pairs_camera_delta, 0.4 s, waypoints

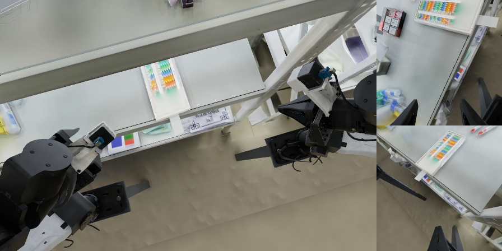R 198 -33 504, -67 -13 73, 51 -80 33, 0. L -212 35 501, 8 -44 89, 60 74 31, 56. Camera 685, 0 -17 -98

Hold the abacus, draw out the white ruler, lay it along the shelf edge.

R: position x=-121 y=-40 z=+41 rotation rx=+2.6 ry=+1.0 rz=-2.4 | L: position x=+58 y=-14 z=+34 rotation rx=-7.2 ry=-7.9 rz=+30.6 grip=-1
